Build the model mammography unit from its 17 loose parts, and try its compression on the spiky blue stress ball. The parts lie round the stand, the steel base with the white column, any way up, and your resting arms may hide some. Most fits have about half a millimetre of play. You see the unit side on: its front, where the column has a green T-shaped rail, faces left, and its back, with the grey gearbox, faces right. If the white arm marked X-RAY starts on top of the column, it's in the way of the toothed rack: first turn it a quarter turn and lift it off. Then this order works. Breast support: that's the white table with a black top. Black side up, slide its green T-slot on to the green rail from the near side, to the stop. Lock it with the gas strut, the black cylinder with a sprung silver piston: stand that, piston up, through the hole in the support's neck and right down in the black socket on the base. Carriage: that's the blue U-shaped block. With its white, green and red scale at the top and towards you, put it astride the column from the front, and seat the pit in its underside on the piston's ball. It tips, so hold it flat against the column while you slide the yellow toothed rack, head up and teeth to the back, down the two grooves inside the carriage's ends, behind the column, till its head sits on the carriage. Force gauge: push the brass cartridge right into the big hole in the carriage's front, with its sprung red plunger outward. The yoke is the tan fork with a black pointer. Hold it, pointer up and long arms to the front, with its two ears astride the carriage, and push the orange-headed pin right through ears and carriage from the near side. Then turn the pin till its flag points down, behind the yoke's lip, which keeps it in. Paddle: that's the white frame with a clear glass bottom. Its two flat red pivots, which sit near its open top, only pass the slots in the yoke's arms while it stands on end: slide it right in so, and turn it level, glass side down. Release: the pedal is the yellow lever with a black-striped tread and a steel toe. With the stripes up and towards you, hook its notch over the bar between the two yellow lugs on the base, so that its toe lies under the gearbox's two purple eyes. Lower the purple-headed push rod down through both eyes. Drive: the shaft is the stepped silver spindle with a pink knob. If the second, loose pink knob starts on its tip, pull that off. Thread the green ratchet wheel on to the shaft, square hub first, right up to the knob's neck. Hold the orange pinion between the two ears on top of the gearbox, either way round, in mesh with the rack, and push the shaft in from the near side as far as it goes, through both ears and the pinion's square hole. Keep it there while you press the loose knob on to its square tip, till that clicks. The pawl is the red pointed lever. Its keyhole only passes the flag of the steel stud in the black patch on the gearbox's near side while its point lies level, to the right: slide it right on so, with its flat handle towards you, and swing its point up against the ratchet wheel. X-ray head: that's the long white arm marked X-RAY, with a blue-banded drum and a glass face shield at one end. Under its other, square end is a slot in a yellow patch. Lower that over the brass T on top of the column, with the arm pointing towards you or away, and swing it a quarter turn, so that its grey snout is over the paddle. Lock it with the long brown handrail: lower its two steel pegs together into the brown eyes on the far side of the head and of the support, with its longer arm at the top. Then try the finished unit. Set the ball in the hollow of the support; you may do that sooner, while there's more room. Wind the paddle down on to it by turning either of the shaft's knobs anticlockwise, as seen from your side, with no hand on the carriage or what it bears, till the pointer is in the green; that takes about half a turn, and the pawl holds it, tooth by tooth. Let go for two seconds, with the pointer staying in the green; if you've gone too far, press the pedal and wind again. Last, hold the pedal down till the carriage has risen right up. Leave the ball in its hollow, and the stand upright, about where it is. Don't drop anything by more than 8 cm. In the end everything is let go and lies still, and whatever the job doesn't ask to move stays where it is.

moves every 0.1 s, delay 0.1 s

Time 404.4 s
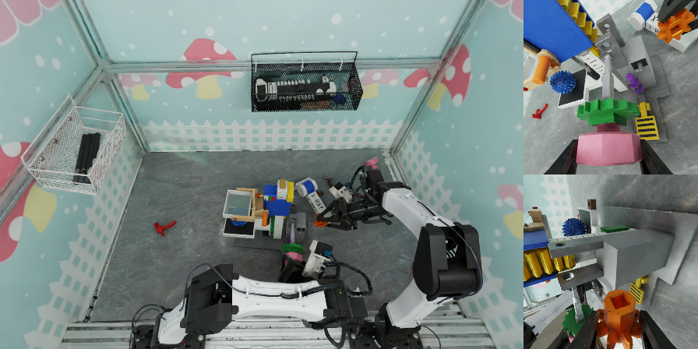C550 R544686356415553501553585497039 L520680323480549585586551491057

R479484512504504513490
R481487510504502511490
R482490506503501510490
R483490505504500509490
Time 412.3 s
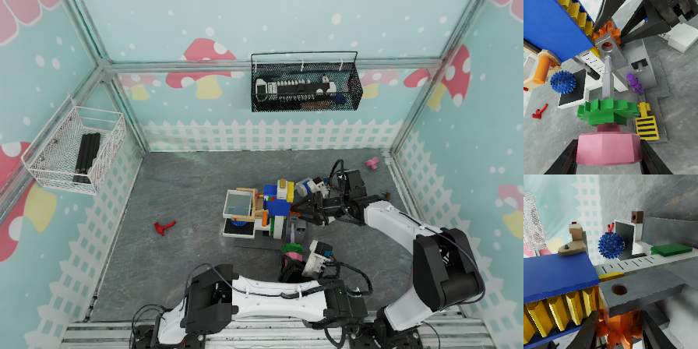C550 R524680360407537507537593496039 L520680323480549585586551491057

hold
R499500501500498500490
R500500501500497500490
hold
R500498501
hold
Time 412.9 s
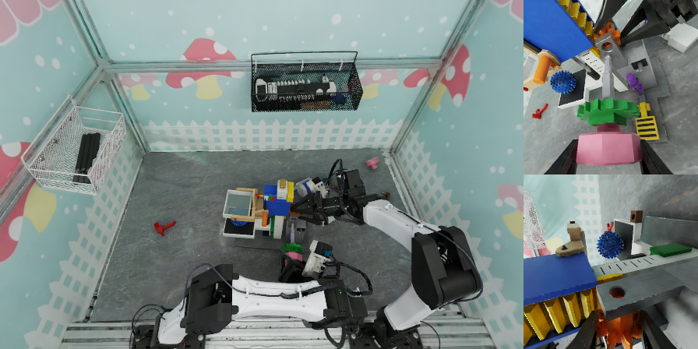C550 R524681361407537506537593496039 L520680323480549585586551491057

hold
R501498500
R501497500
R501497500
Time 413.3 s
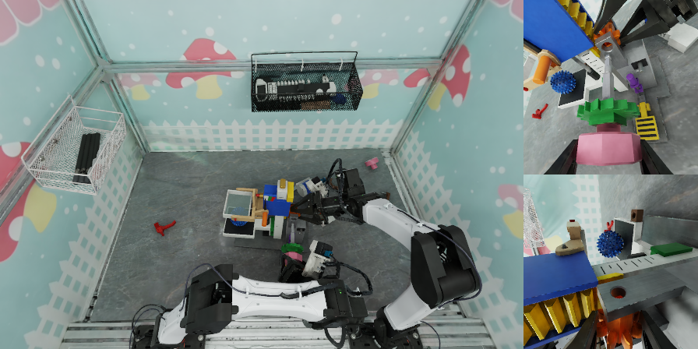C550 R523681360407537505537593497039 L520680323480549585586551491057

R500498500
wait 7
L500499503501500500490
L500498506502500500490
L500498506
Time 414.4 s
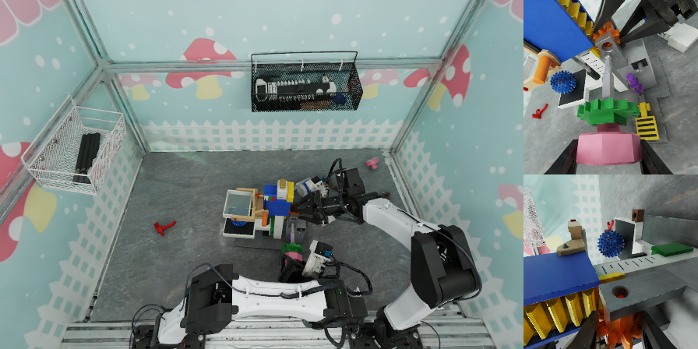C550 R523681360407537504537593497039 L520680323479549585586551492057

L501499505
L502499503
L502499502
L502499501
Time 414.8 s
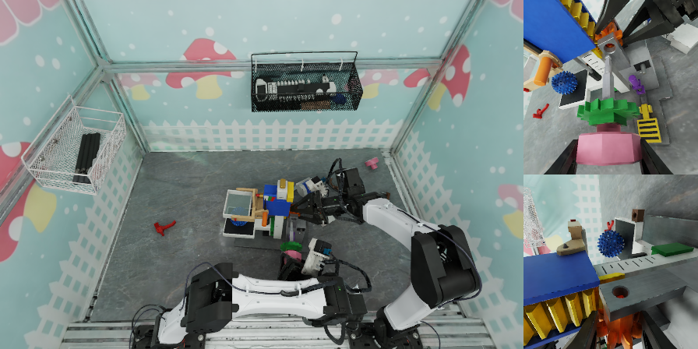C550 R523681360407537504537593497039 L520680324479548585586551492057

L502499501
L502499501
hold
hold
hold
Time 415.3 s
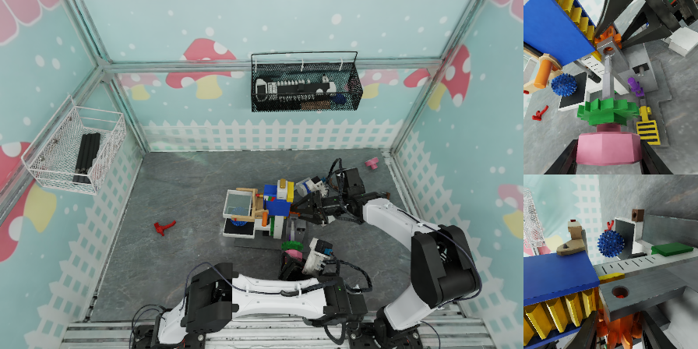C550 R523681360407537504537593497039 L520680325480547586586551492057

hold
L499501501
L500500503
L500500505
L499500506
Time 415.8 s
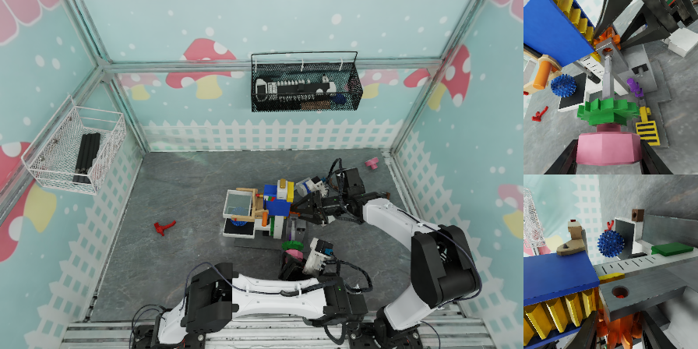C550 R523681360407537504537593497039 L521680325480547586586551492057

L499500508
L500500509
L500499510
L500498510
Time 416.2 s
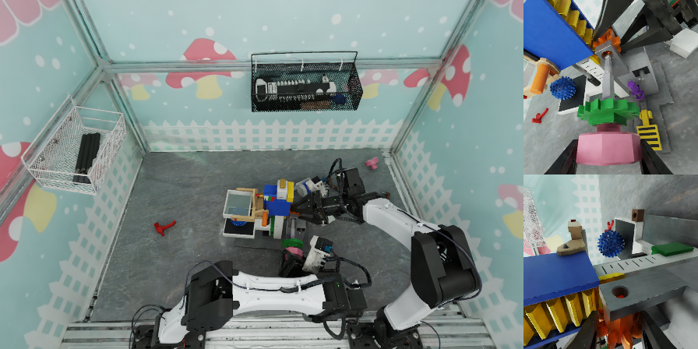C550 R523680360407537504537593497039 L521680327480547586585552492057

L499498508
L500498507
L500498508
L499498508
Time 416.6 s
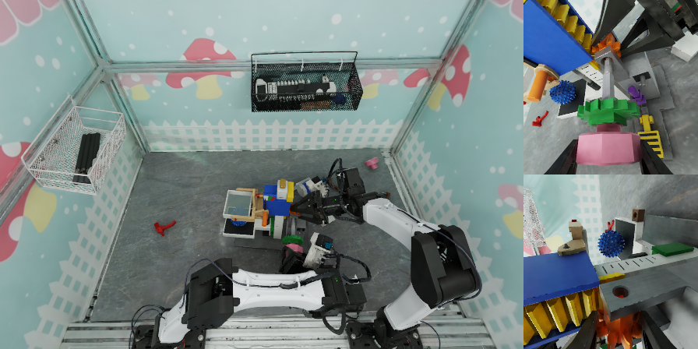C550 R523680360407537504537593497039 L521680330479546587585552492057

L499499505
hold
hold
L499499499498500498490
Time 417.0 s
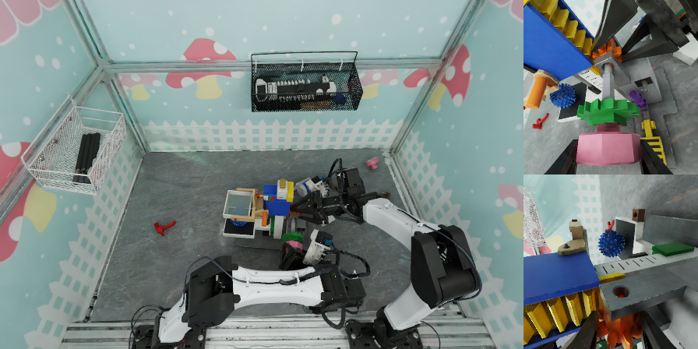C550 R523680360407537504537593497039 L521680332479545587585553493057

L499499499498500498490
L499499499498499498490
L499499498498499498490
L499499498498499498490
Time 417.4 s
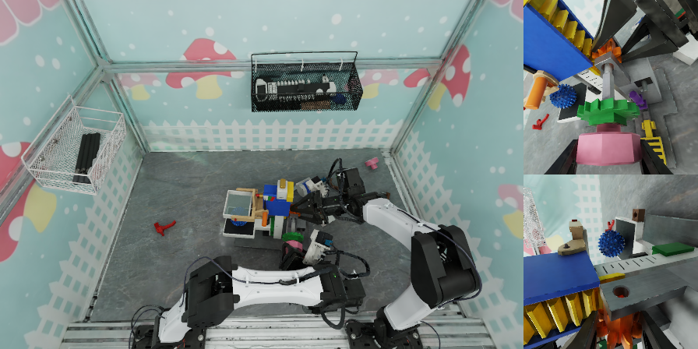C550 R523680360407537504537593497039 L521680332479545587584553493057

L499499498498499498490
L499499499
hold
hold
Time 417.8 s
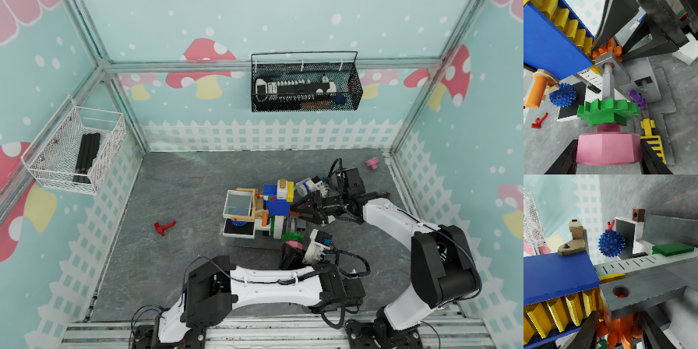C550 R523680360407537504537593497039 L521680331480546586585552492057

hold
hold
L501499504
L501499507
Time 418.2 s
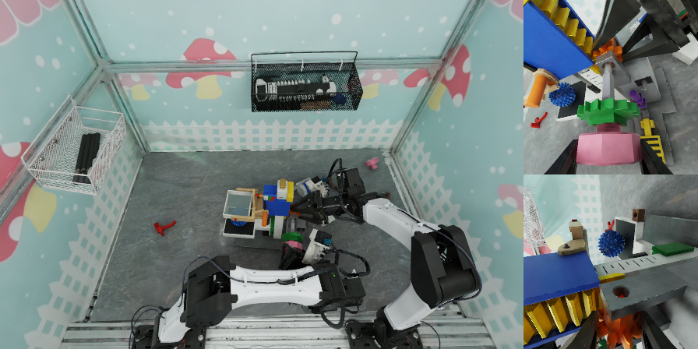C550 R523680360407537504537593497039 L521680331480546586585551493057

L502499509498500501490
L502499511
L502499511
L502500510
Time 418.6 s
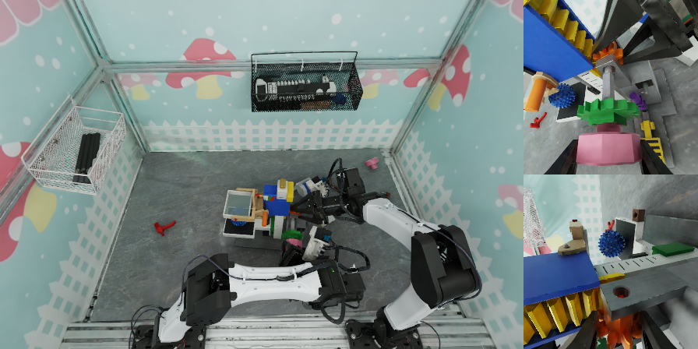C550 R523680360407537504537593497039 L521680333479548585586551492057

L501500509
L501500509
L501500508
L502501508
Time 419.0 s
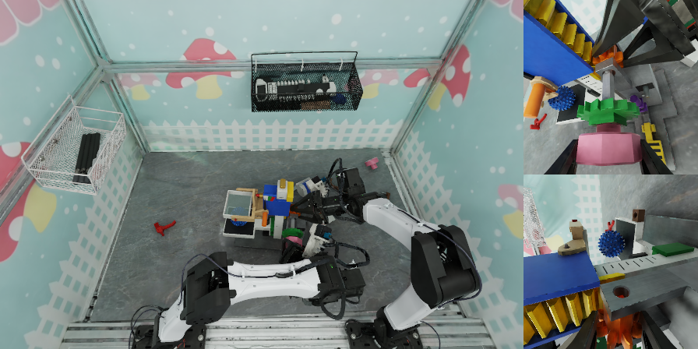C550 R523680360407537504537593497039 L521679334479549585585552491057

L502501508
L502501508
L502501508
L502501508
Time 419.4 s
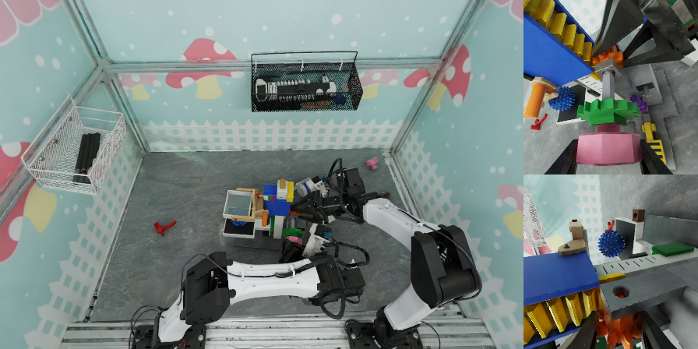C550 R523680360407537504537593497039 L521679334479549585585552491057

L502501507
L501501507
hold
L499501497
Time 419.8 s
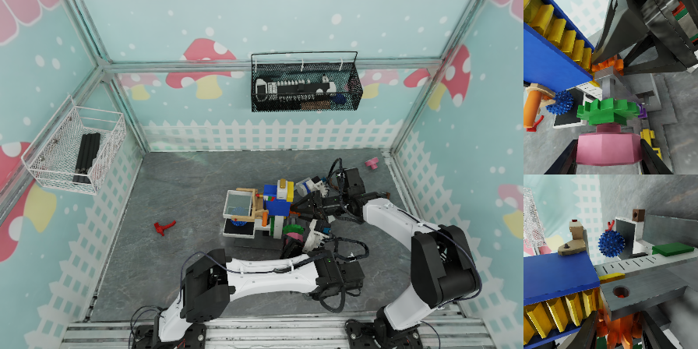C550 R523680360407537504537593497039 L522679337480549585586550492057

L499501496
L499501496
L499501496
L499501497
L498501498
L498501499
L498501499
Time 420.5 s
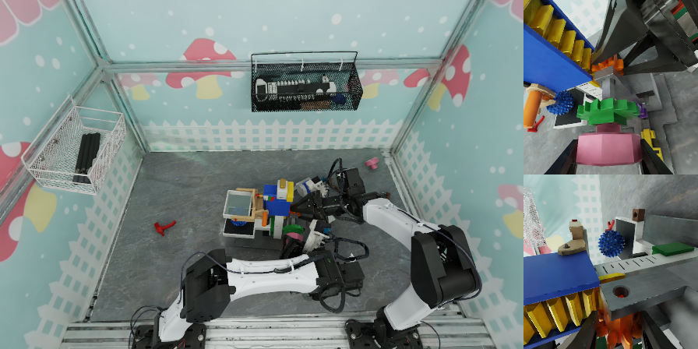C550 R523680360407537504537593497039 L522679337480549585586551492057

hold
L499501503
L500500506
L501501508
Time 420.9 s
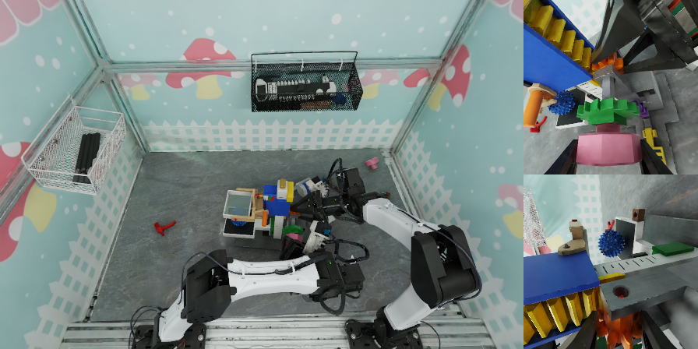C550 R523680360407537504537593497039 L522679337479548585585552492057

L501500509
L502500511
L502500514
L502501513500498497490
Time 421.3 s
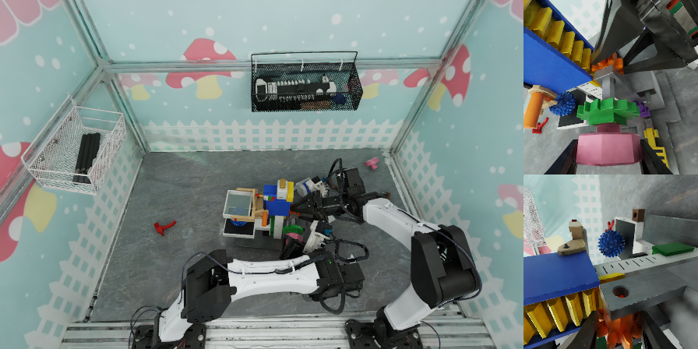C550 R523680360407537504537593497039 L521679337479548585584554491057

L502501511500498497490
L502501509500498497490
L502501509500498497490
L502501509500498497490
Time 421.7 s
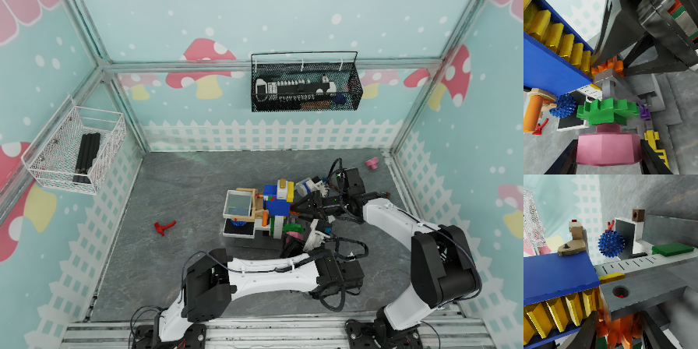C550 R523680360407537504537593497039 L522679338479548585584554491057

L502501508500499497490
L501501506
L500501504
L500501501
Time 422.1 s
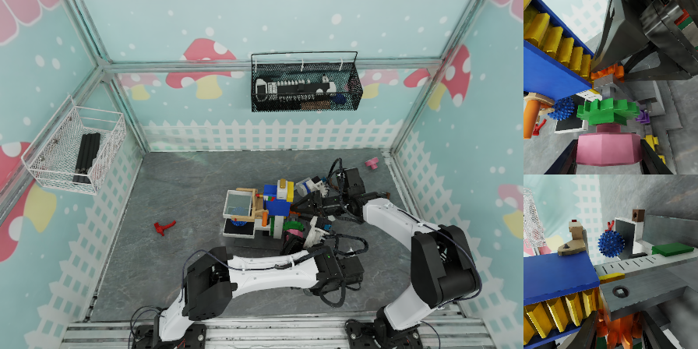C550 R523680360407537504537593497039 L522679340479548585585552492057

hold
hold
hold
hold
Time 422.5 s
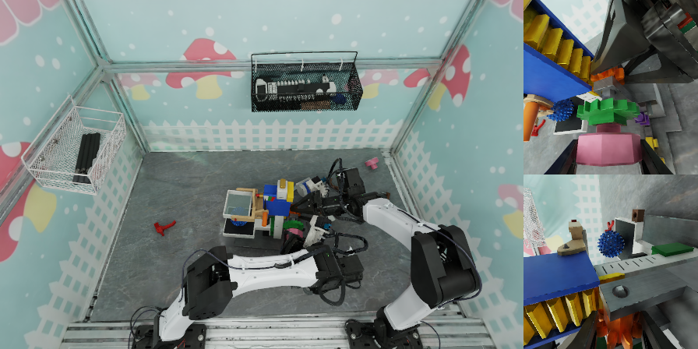C550 R523680360407537504537593497039 L522680341479547585585552492057

L499500498
L499499498
L499499498
L500499498
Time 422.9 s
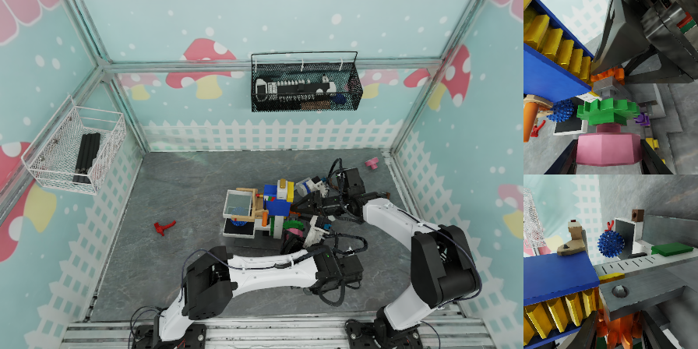C550 R524680360407537504537593496039 L522680341479547586585552493057

L500499498
R500499500501500500514 L499499498
R500499500501500500507 L500499498
R500499500501500500506
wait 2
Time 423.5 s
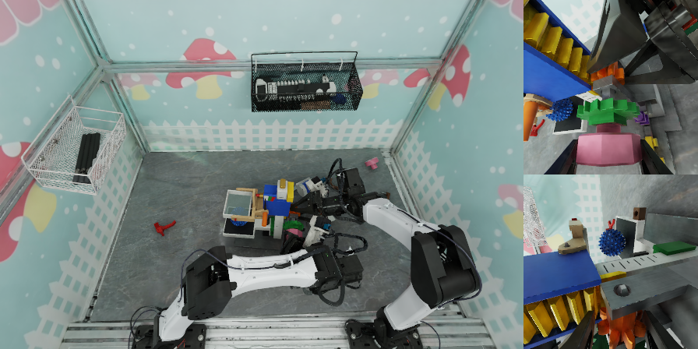C550 R523680360407536504536593496046 L522680341479548585585551492057

hold
hold
hold
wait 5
R511497499
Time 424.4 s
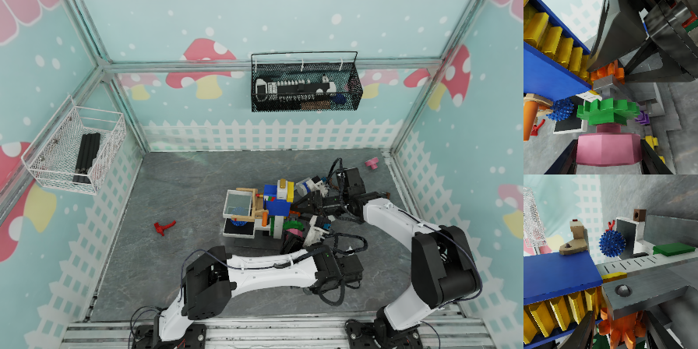C550 R523680360407537504537593497046 L522680341479548585585551492057

R521493499 L500500500
R529490497
R529488496
R520489492497497501500
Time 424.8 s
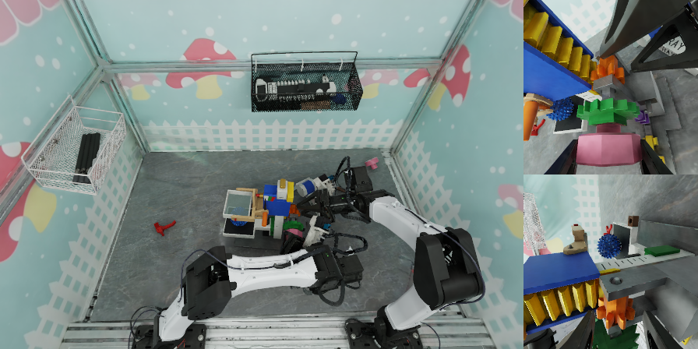C550 R530679362408538508538592498046 L522680341479548585585552492057

R510494489496496502500 L500498503502500500490
R502496489496496502500 L500497505504500500490
R500498491496497502500 L500496508505499499490
R499497494496498502500 L500495511506499499490
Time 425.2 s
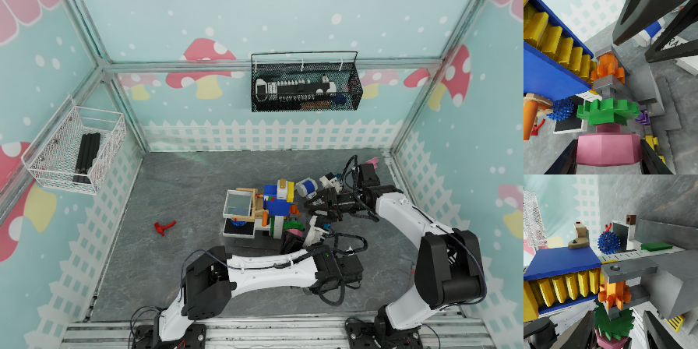C550 R534677361408539507539592499046 L522680341479548585585552492057

R499496496496499503500 L500495513506499499490
R499496497497499503500 L500495515506499499490
R499497497497499502500 L500495516506499499490
R500498498 L500495516505499499490
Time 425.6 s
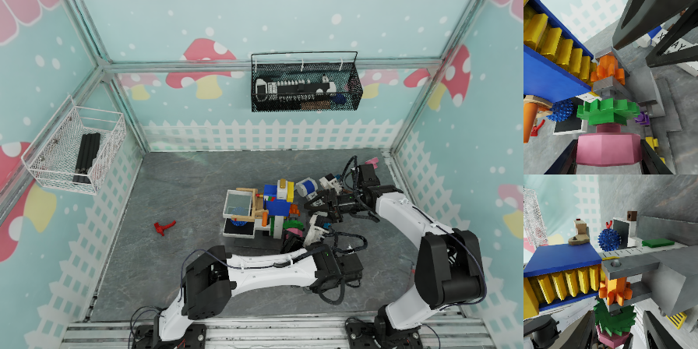C550 R534677360408538505538592498046 L522680341479548585585551492057

L500495515505499499490
L500495515505499499490
R500502501 L500495516505499499490
R500502501 L500495516505499499490
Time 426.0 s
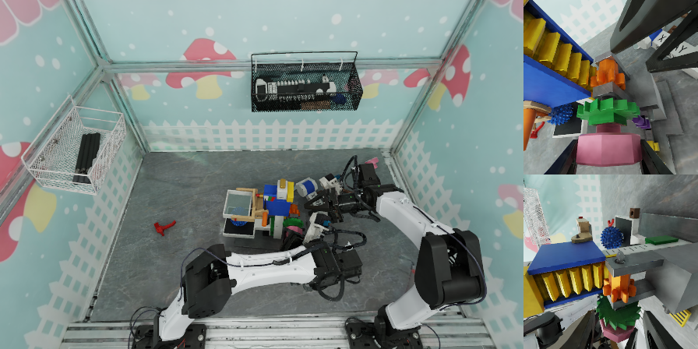C550 R534676359407537504537593497046 L522680343479548585585552492057

R500502501 L500495516505499499490
R500502501 L500496518506498498490
R500502501 L500495517506498498490
R500502501 L499496517506498498490
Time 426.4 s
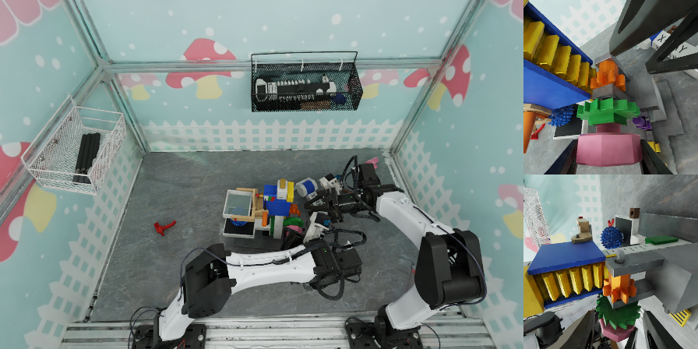C550 R534676359407537504537593497046 L522680343479548585585552491057

R500502501 L499496517506498498490
L499496517506498498490
L499496517506498498490
L499496517506498498490
L500496516505498499490
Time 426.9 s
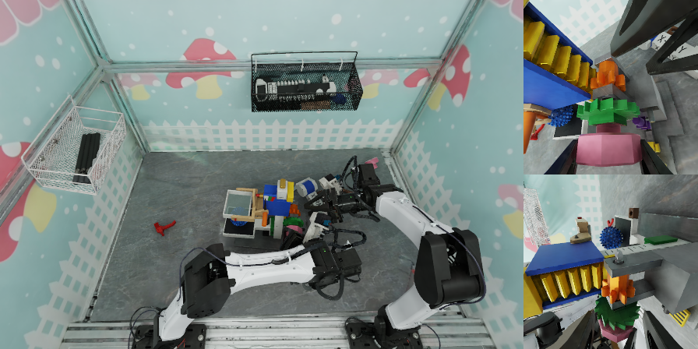C550 R534676360407537504537593496046 L522680343480548585585552491057

L500496516505498499490
L500496516505498499490
L500496516505498499490
L500496516505498499490
L500496516505498499490
L500496516505498499490
L499496511505497499490
L499497507504497499490
L499497505503496499490
L499497504503496499490
L499497506504496497490
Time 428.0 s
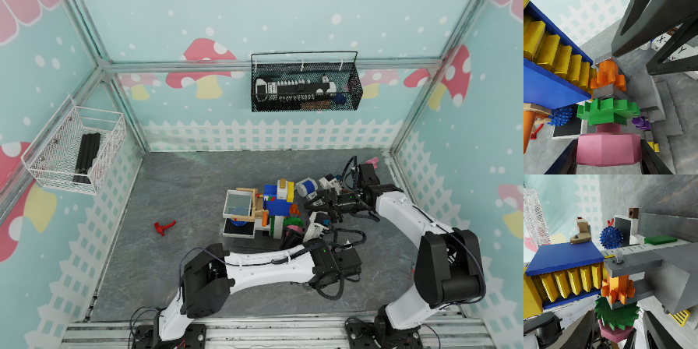C550 R534676360407537504537593496046 L522679343480549585586551491057

L499497508505497494490
L499497509505497492490
L499497509505497489490
L500496508505498495490
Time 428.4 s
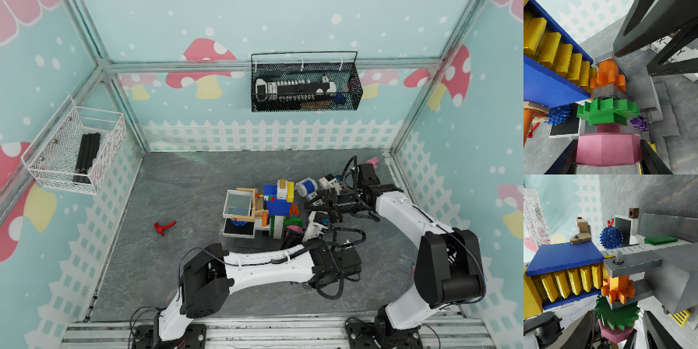C550 R534676360407537504537593496046 L522680343481550585588548492057

L500496507504498501490
L500496508505498508490
L500495508505498513490
L500496508506498514490
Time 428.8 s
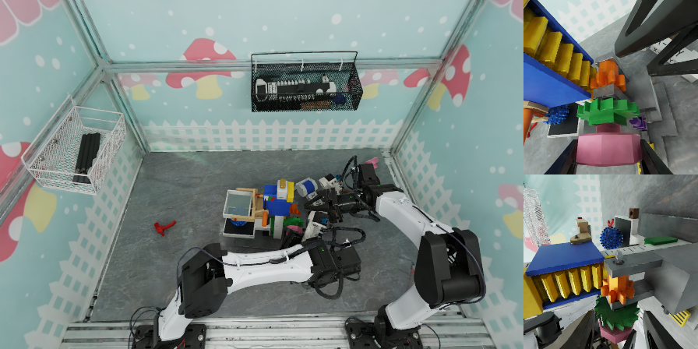C550 R534676360407537504537593496046 L522679343480550584587548492057

L499496508507499513490
L499497509507499506490
L498497510507498499490
L498497510506498496490
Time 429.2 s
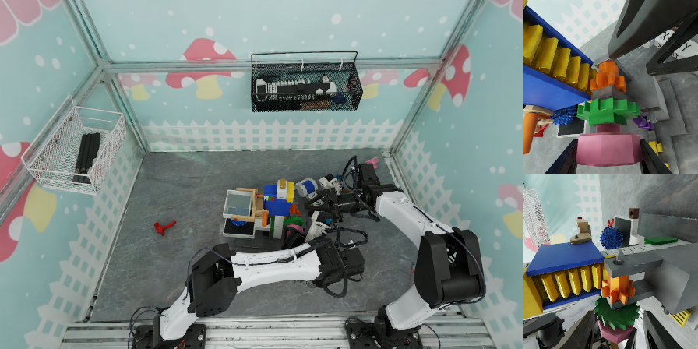C550 R534676360407537504537593496046 L522679344476549584583555492057

L499497511506498494490
L499496509505499495490
L498496508504499496490
L499496508504498497490
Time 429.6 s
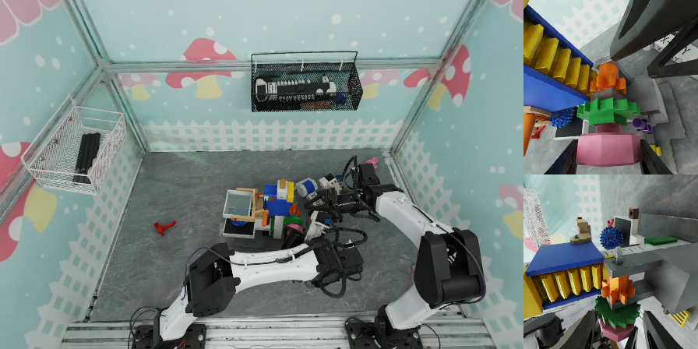C550 R534676360407538504537593496046 L523680344477548585584553493057

L499496508504498497490
L499496508504498498490
L499496507504498498490
L498496507504498498490
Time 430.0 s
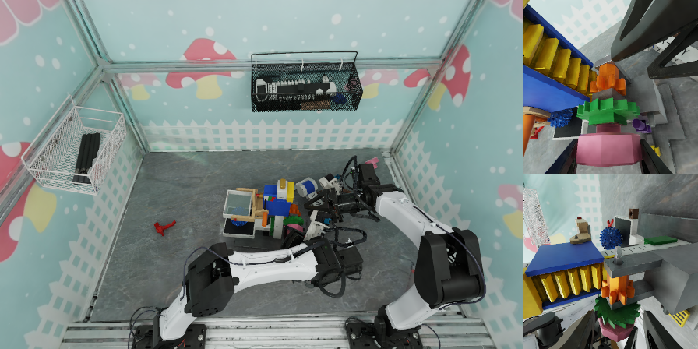C550 R534676360407538504537593496046 L523680345478548585585552493057

L498496506504498498490
L498496506504498499490
L498496505503499499490
L498496505503499499490
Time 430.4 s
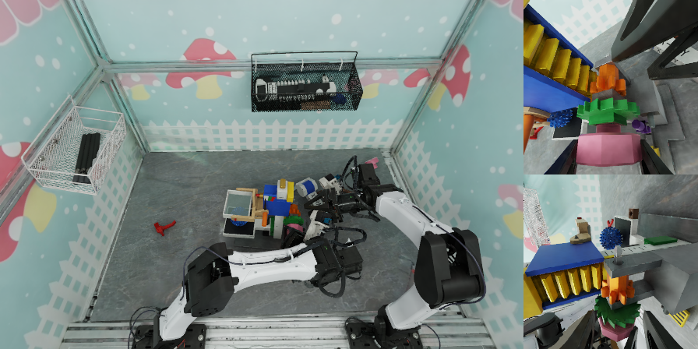C550 R534676360407538504537593496046 L523680345478548585585552493057

L498496505503499500490
L498496505503498500490
L498496505503498500490
L498496505503499500490
L499496505503499500490
L498496505503499500490
L498496504503499500490
L498496504503499501490
R509504511504501493520 L498497504502499500490
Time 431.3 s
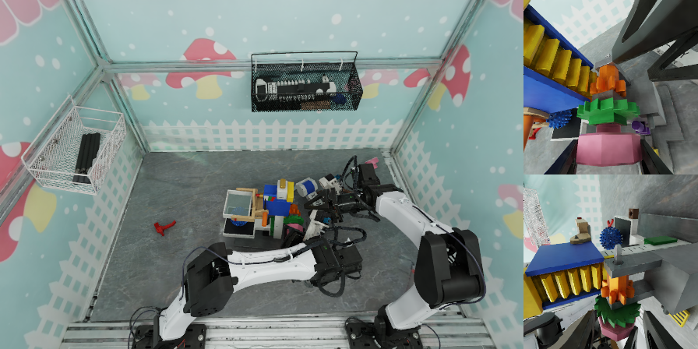C550 R534676360407538504537593496046 L523680345479548585586551493057

R518508521507503486520 L499498503
R527512528509503480511 L499497504502498496490
R532517526508503477500 L499496506502498493490
R534521522506502475500 L499496506502498490490
